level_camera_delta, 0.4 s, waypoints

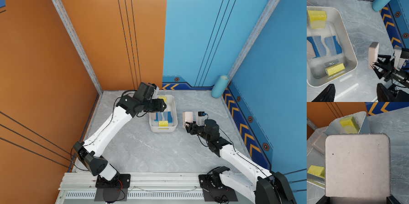R 226 732 421, -45 44 78, 88 39 29, 59. L 34 564 431, 58 68 44, 81 -48 -33, 58. Camera 881, -1 77 64, 100 1 0

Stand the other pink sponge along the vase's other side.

R428446507533460506496 L503501502500501500501
